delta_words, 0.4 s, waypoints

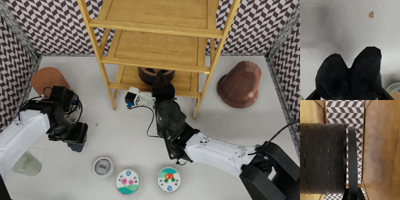R 27 571 421, -7 -1 100, -1 -100 -1, 9. L -280 746 284, 1 100 8, 99 0 -13, 73. Camera 830, -1 86 51, 100 1 0

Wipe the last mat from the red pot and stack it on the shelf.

R left 4 down 6 away 2 tipnear 1 ccw 1 close 9 L left 2 down 46 near 8 tipnear 3 ccw 1 close 41
